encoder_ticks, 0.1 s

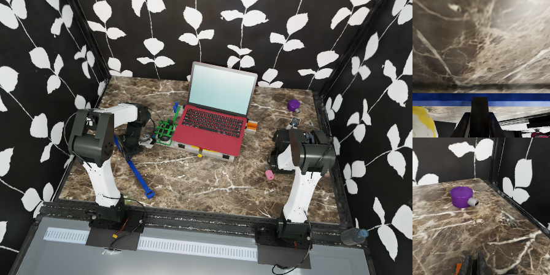R joints 2 118 34 70 27 6, 448 -364 63, 88 -43 -23, -44 -90 1, 6. L joints -5 109 68 -70 -18 40, 249 333 41, -32 33 -89, -74 -67 2, 16. Camera -175 -28 909, 54 4 -84, 9 -100 2
2073,3393,2435,2842,2355,2116,6,1992,3292,2823,1251,1842,2500,16

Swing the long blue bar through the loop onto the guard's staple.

2074,3415,2434,2875,2357,2110,0,1999,3308,2818,1268,1834,2510,0
